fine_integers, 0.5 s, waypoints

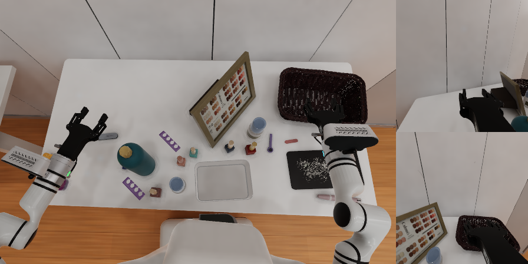R 438 -318 226, 93 -6 -36, -4 -100 7, 62. L 385 326 239, 93 -32 -17, -32 -95 3, 57. Camera 145 4 850, 31 4 -95, 3 -100 -3
43789,-31829,22604,25253,141,17235,6200,38525,32571,23944,22184,-3364,18594,5662

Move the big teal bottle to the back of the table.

35232,-30687,21463,29579,1799,8874,6200,27651,29741,25879,23390,-9249,12548,5622
